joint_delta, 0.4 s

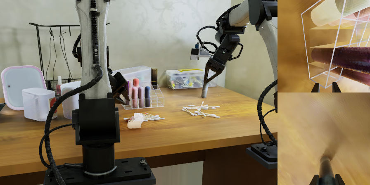R joints -10 129 110 -59 -25 -62, 489 -242 75, 25 39 -89, 82 -57 -2, 20. L joints -3 106 54 -5 36 -19, 398 107 38, 40 -61 -68, -7 -76 64, 16. Camera -484 261 292, 94 -22 -25, -22 -97 0

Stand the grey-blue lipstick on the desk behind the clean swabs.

R507493475523500497497 L500500500500500500498
